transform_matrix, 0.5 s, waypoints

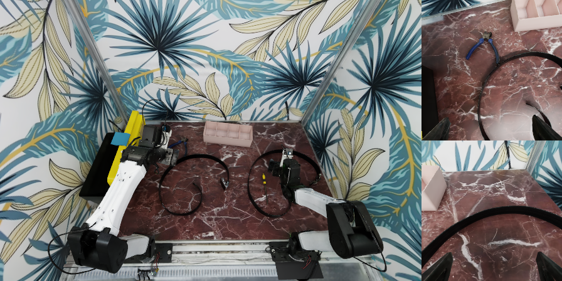R 375 -315 99, 86 -22 -47, -20 -98 9, 93. L 340 237 231, 59 -12 -80, -25 -97 -4, 89. Camera -103 68 891, 61 -3 -79, -1 -100 2
right matrix: 0.476 -0.197 0.857 0.375 -0.017 -0.976 -0.215 -0.315 0.879 0.088 -0.468 0.099; gripper: 0.093
left matrix: 0.770 -0.252 0.586 0.340 -0.225 -0.967 -0.120 0.237 0.597 -0.039 -0.801 0.231; gripper: 0.089

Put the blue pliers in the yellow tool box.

right matrix: 0.709 -0.145 0.691 0.351 -0.053 -0.987 -0.153 -0.290 0.704 0.072 -0.707 0.108
left matrix: 0.823 -0.330 0.462 0.426 -0.298 -0.944 -0.142 0.227 0.483 -0.021 -0.875 0.169; gripper: 0.090
